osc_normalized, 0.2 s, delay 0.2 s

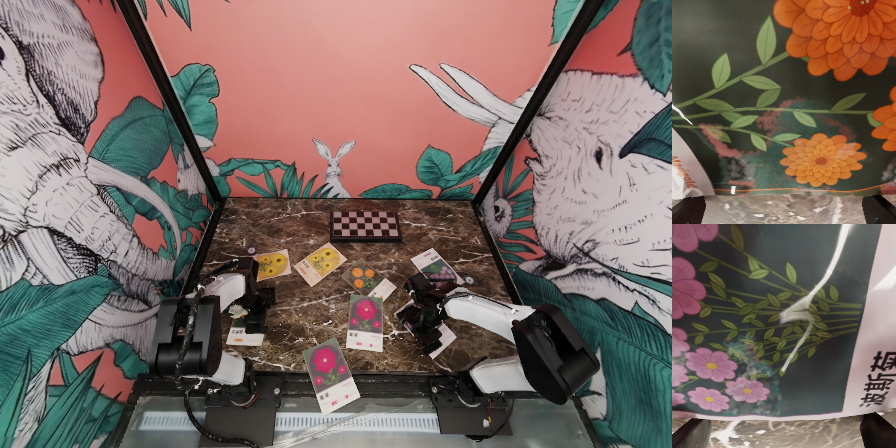R 144 -177 15, -13 18 -98, -86 -51 2, 89. L 206 269 14, -1 -25 -97, 100 -4 0, 94. Camera -124 61 883, 64 0 -77, 0 -100 1

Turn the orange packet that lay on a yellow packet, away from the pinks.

[0.046, -0.052, 0.000, 0.006, -0.005, -0.206, -0.92, -0.001, 0.128, 0.001, 0.003, 0.007, 0.000, -1.00]
